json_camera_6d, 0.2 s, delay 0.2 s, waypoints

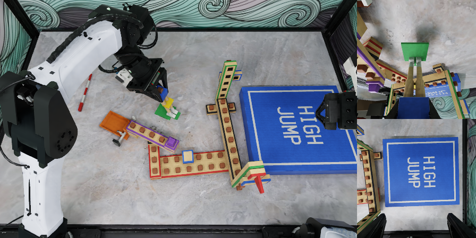R 338 -11 523, 1 4 100, 100 1 -1, 82. L -47 -69 688, 46 56 69, 43 -82 37, 31. Camera 717, 0 -45 -89
{"right": {"position": [0.338, -0.011, 0.523], "rotation": [0.008, -0.999, 0.039, 1.000, 0.007, -0.007], "gripper": 0.082}, "left": {"position": [-0.047, -0.069, 0.688], "rotation": [-0.775, -0.125, 0.620, 0.432, -0.820, 0.375], "gripper": 0.031}}

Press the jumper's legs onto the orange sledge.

{"right": {"position": [0.337, -0.011, 0.522], "rotation": [0.007, -0.999, 0.041, 1.000, 0.006, -0.008], "gripper": 0.082}, "left": {"position": [-0.104, -0.098, 0.672], "rotation": [-0.760, -0.175, 0.626, 0.455, -0.831, 0.320], "gripper": 0.018}}
